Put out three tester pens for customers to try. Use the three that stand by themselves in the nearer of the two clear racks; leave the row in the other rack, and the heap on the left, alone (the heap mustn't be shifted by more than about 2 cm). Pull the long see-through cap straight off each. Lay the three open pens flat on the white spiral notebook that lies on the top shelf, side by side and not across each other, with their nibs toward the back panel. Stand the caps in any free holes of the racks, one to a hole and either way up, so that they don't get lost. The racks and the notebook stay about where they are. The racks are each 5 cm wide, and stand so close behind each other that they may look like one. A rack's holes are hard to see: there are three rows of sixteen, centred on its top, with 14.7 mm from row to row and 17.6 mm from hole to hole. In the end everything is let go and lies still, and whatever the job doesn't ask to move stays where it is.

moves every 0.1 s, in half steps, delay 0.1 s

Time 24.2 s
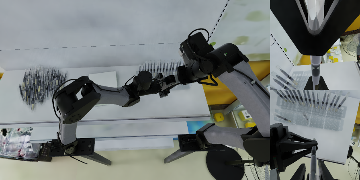C563 R547650340491592538598500522025 L550666346596511526522528407009

R491488549551504511500 L502526498465502490492
R491490547549502511500 L502530500465502490492
R490490543547502509500 L500526498468502489492
R493494533538500506500 L500518498474502490492
R494498525528498502500 L499516496479504491492
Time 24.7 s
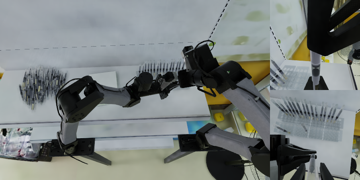C563 R548653343487583554598501521025 L550670346596513525525508403009

R495492523522500501500 L499514496487504495492
R493488521518500502500 L499512496493504496492
R493484521516500502500 L499512496497504497492
R494486519516500502500 L497512495
R494486517516500502500 L497512497
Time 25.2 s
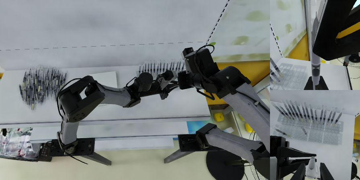C563 R548654343487580558598501521025 L551670346596513525525501403009

R494486517514500501500 L497512497
R495488515512500501500 L497512495
R495490513510500502500 L497510493
R496494507 L497508495
L497510497
